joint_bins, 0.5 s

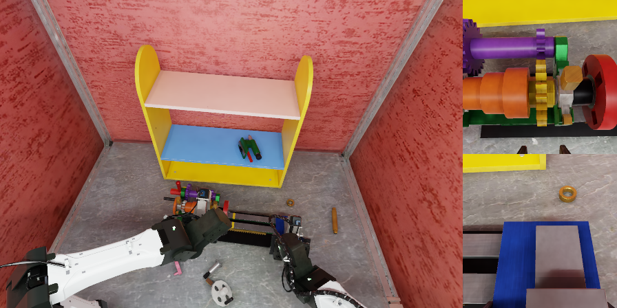R joints 30 60 17 1 27 22, 277 -230 92, 81 -5 -59, -7 -100 0, 72. L joints -58 88 68 -39 -35 -44, 278 41 185, 71 -5 -70, -7 -100 0, 22. Camera -60 -33 882, 66 0 -75, 4 -100 3

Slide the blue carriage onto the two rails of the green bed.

157 154 144 122 161 161 238 128 128 128 128 128 128 61
